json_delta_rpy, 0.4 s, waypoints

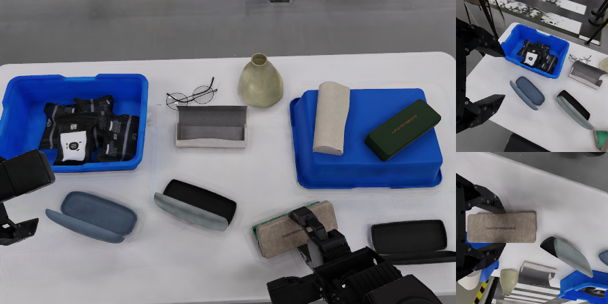R 371 -139 52, 60 22 -77, 73 26 64, 67. L 386 333 225, 42 0 -91, -84 -39 -39, 83. Camera 136 7 852, 46 -1 -89, -3 -100 0

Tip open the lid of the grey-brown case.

{"right": {"position": {"x": -12.5, "y": -4.3, "z": 2.3}, "rotation": {"roll": 5.9, "pitch": -15.0, "yaw": -0.8}, "grip": 0.58}, "left": {"position": {"x": 0.2, "y": 0.2, "z": -0.1}, "rotation": {"roll": 0.0, "pitch": 0.0, "yaw": -0.1}}}
